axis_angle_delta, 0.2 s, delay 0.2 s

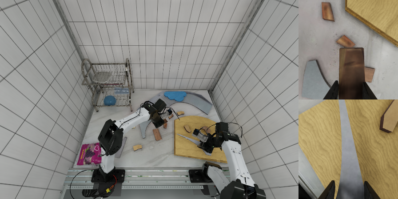R 167 -288 93, 25 29 -93, 80 -60 3, 39. L 307 -27 119, 17 -33 -93, -90 -44 0, 36. Camera -115 49 892, 64 0 -77, 0 -100 0

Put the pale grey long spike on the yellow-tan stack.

right position: -0.8 -11.0 0.1; rotation: 0.14 -0.08 -0.99 13.7; gripper: 0.0
left position: -5.7 -11.5 -2.4; rotation: 0.81 0.58 -0.08 5.0; gripper: 0.0
